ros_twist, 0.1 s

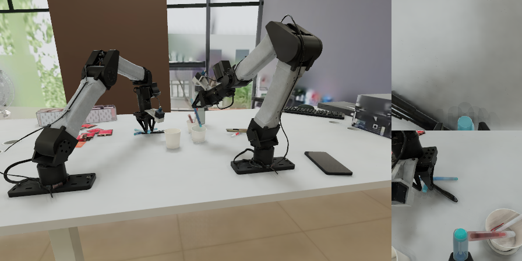R 316 -143 151, 62 61 -49, 65 -75 -11, 7. L 395 64 29, -7 -8 -99, -61 79 -2, 31. Camera -580 22 329, 94 -18 -31, -18 -98 0

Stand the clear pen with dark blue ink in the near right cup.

right_twist: {linear: {x: -0.029, y: -0.015, z: -0.149}, angular: {x: -0.06, y: 0.00, z: 0.02}}
right_gripper: {position: 0.000}
left_twist: {linear: {x: -0.003, y: 0.004, z: 0.003}, angular: {x: 0.02, y: -0.01, z: 0.00}}
left_gripper: {position: 0.030}
